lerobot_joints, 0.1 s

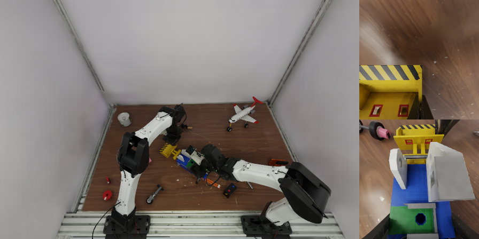R joints 47 88 44 0 -6 -5, 257 2 78, 40 58 -71, 82 -58 -1, 72. L joints -29 125 110 -75 3 -83, 374 100 81, -3 -4 -100, 82 -57 0, 4. Camera -110 37 879, 64 3 -77, 1 -100 -4
{"right_j1.pos": 47.5, "right_j2.pos": 88.2, "right_j3.pos": 43.6, "right_j4.pos": -0.1, "right_j5.pos": -5.5, "right_j6.pos": -4.8, "right_grip.pos": 78, "left_j1.pos": -28.9, "left_j2.pos": 125.2, "left_j3.pos": 110.1, "left_j4.pos": -74.8, "left_j5.pos": 2.6, "left_j6.pos": -83.5, "left_grip.pos": 4}

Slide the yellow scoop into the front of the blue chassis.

{"right_j1.pos": 47.5, "right_j2.pos": 88.2, "right_j3.pos": 43.5, "right_j4.pos": -0.1, "right_j5.pos": -5.5, "right_j6.pos": -4.8, "right_grip.pos": 66, "left_j1.pos": -29.3, "left_j2.pos": 125.1, "left_j3.pos": 109.9, "left_j4.pos": -74.7, "left_j5.pos": 2.6, "left_j6.pos": -83.9, "left_grip.pos": 0}
